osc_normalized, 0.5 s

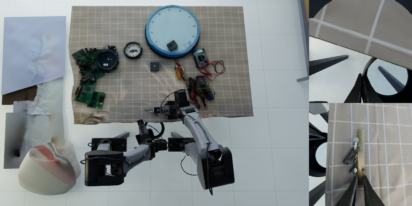R 210 -103 15, 8 49 -87, 100 0 9, 16. L 80 23 -45, 38 17 -91, 33 -94 -4, 6. Camera 161 -44 823, 11 0 -99, 0 -100 0

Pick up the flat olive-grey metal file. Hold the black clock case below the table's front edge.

[-0.073, 0.000, 0.002, -0.005, 0.002, -0.003, 1.00, 0.000, 0.000, 0.000, 0.000, 0.000, 0.000, 1.00]
